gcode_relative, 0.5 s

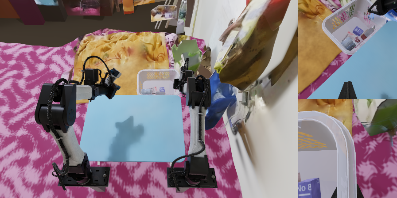R 624 -240 -15, 73 13 -67, 3 -99 -15, 15. L 441 124 165, 55 -57 -60, -71 -70 2, 0. Camera -150 -42 952, 55 0 -83, 1 -100 1

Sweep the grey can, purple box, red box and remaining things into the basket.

T1 G91 G1 X28.3 Y14.2 Z44.6 A0.1 B0.5 C-0.4 S0.0
T2 G91 G1 X-0.7 Y0.8 Z-0.1 A0.3 B0.1 C0.1 S0.0
